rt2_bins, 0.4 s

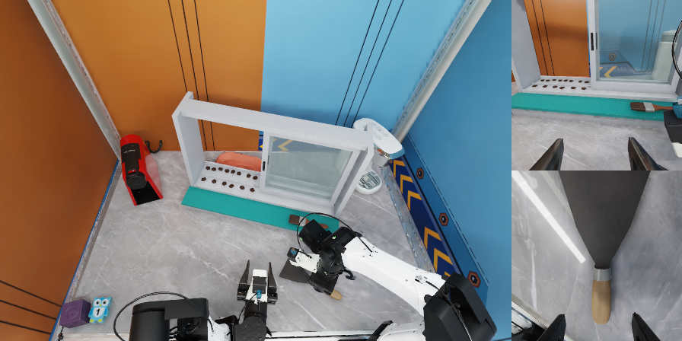R 182 -179 69, -4 -5 -100, 86 -52 -1, 55. L 200 12 153, 99 -12 0, -12 -99 -2, 54. Camera -54 52 901, 62 -4 -78, -3 -100 3

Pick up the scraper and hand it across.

0 128 129 110 128 128 126 107 128 128 128 128 128 128 110
